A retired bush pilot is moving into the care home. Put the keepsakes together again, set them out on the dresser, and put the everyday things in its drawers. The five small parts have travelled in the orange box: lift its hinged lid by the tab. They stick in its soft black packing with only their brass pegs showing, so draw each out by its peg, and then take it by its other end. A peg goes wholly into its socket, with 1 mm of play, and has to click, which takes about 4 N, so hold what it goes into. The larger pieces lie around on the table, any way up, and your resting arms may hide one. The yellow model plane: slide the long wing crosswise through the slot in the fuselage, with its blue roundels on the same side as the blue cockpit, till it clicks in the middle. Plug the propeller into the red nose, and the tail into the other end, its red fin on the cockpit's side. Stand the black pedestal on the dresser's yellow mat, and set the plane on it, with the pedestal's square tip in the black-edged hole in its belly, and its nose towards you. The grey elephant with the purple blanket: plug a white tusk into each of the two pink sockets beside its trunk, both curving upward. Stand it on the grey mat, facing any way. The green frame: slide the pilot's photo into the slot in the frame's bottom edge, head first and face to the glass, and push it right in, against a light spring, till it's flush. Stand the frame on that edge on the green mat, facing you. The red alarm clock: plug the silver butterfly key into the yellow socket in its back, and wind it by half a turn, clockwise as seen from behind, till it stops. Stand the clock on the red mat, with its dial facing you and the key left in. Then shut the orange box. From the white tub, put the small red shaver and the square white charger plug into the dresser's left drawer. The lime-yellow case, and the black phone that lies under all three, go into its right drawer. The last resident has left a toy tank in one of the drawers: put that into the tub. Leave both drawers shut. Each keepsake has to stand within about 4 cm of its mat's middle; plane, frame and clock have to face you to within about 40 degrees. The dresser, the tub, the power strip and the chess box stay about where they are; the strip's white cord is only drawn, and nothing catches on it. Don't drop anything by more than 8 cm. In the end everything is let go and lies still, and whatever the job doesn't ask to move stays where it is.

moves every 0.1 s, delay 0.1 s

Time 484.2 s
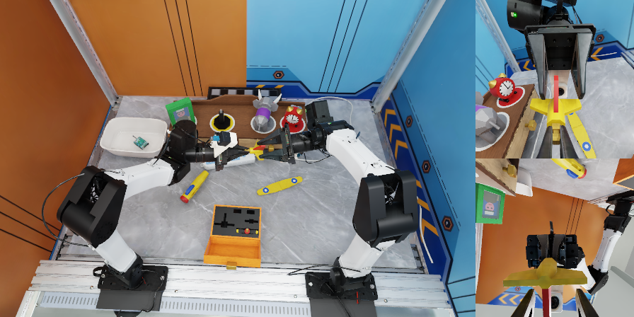C557 R510668362404526496510520403039 L503672364598516513509524403008

R498499505505501499500
R498499505505501499500
R498499505504501499500
R499499504504501499500
R499499504504501499500
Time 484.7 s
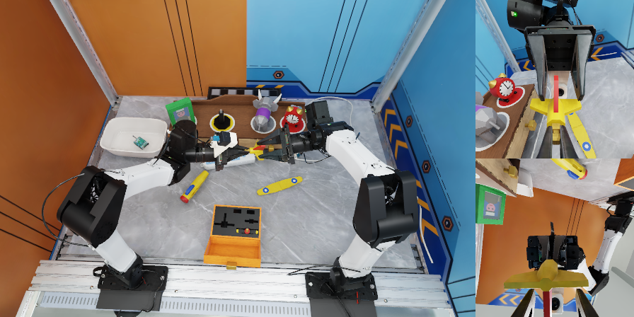C557 R509668363404526496509521403039 L503672364598516513509524403008

R499499504504501499500
R499500504504501498500
R499500504504500498500
R499500504504500498500
R499500504504500499500
R499499504504501499500
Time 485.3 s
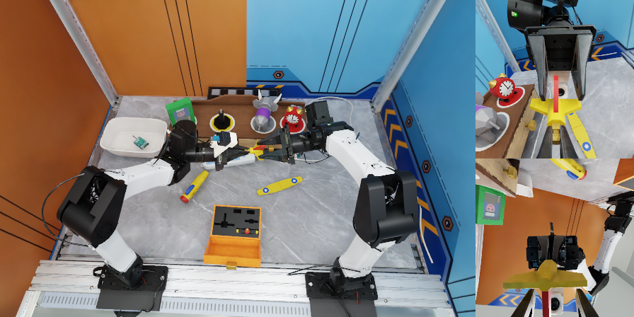C557 R509668363404527496509520402039 L503672364598516513509524403008

R499499505504501499500
R499499505504501499500
R499499504504501499500
R499499505504501499500
R499499504504500499500
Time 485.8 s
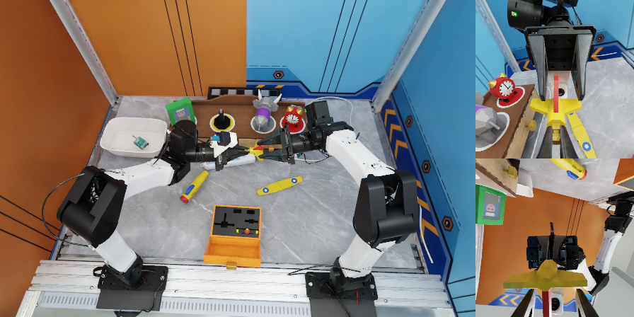C557 R509668363404527496509520402039 L503672364598516513509524403008

R499499504504500499500
R499499504504500499500
R499499504504501499500
R499499505504501499500
R499499505504501499500
R499499504504500499500
R499499504504500499500
R499499504504500499462
R499499504504501499462
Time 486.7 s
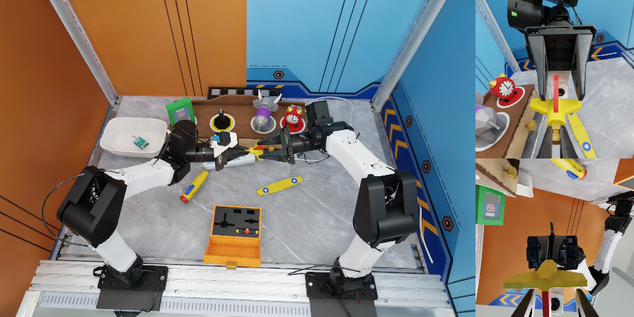C557 R509668363404527496509520402028 L503672364598516513509524403008

R499499504504501499485
R499500503503500499500 L499500503
R499500503503500499500 L499500503
R499500503503500499500 L499500503
R499500503 L499499503
R499500503 L499499503
R499500503 L499499503
R499500503 L499500503
R499500503 L499499503
R499500503 L499500503
R499500503 L499500502
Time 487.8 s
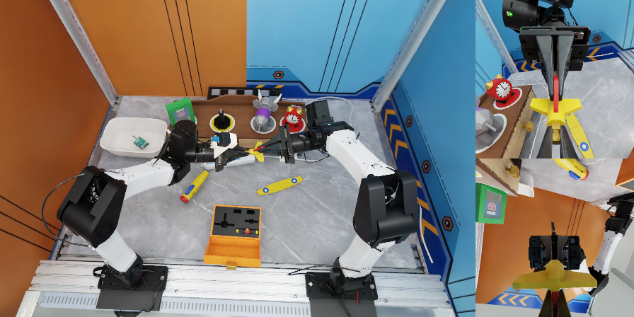C557 R509668363404527497509522403005 L503672363598516511507524403008

R499500502 L499500502
R499501502
R499501502
R499501502
R499501501
R499501501
R499502501
R499501501
R500501501
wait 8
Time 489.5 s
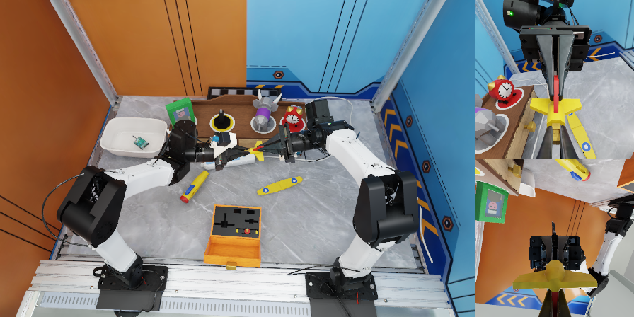C557 R509667364404527497509524403005 L503672364598515512508525403008

hold
L500501500499499501521
L500501500499499501521
L500501499499500500517
L501500495500503500500
L502500493500505500500
L502500492501505500500
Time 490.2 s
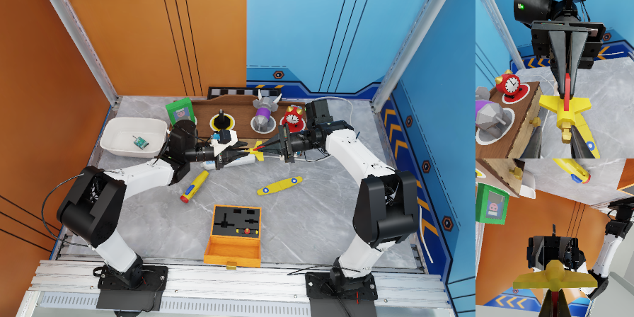C557 R509668364404529498509524403005 L502672366597517517513523404028

L502500492501505500500
L502500492501505500500
L498499491501505500500
L494498490501505500500
L482499488499504501538
L471500487498502501538
L468509485494498504521
L472517483490495507500
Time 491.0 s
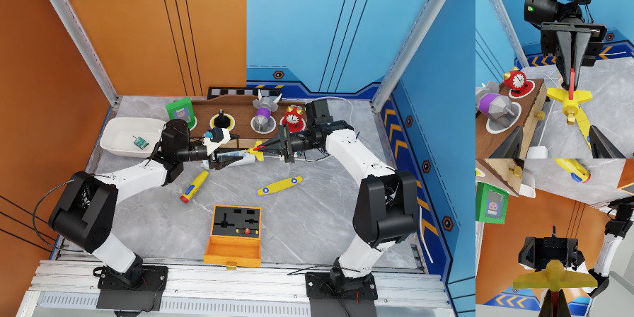C557 R509668364404528498510524404005 L496670367596517522518522404065

L476526482486492510500
L475532486483488512500
L472536488481485513500
L471539490481484513500
L469539489480483513500
